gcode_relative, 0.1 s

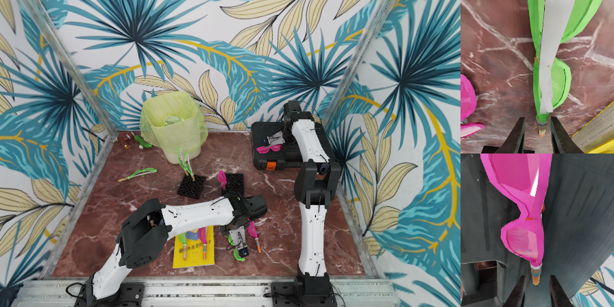R 565 -333 111, 36 -13 -92, 92 21 33, 25. L 218 -80 22, 17 6 -98, -33 94 0, 30. Camera -33 -62 793, 62 -2 -79, -1 -100 1

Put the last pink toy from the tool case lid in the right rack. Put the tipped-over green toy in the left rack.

T1 G91 G1 X0.2 Y-0.2 Z-0.6 A0.0 B0.0 C0.0 S25.9
T2 G91 G1 X0.0 Y0.0 Z0.0 A0.0 B0.0 C0.0 S31.0
